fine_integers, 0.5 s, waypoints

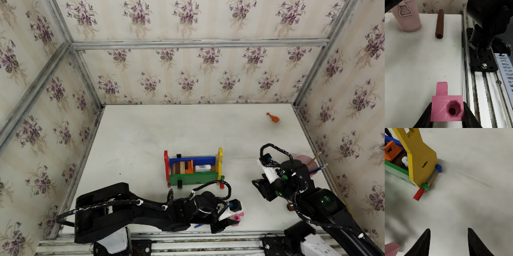R 198 -201 152, 62 37 -69, 50 -86 -1, 47. L 87 -97 85, 8 -87 -49, -100 -9 0, 34. Camera -149 59 875, 64 -2 -77, -2 -100 0
19837,-20107,15194,-26201,-7043,-11120,4650,8703,-9737,8544,16595,-15119,9676,3359

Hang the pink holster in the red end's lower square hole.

19844,-20087,15200,-26191,-7051,-11129,4694,8643,-9401,8808,16629,-15159,9605,2070
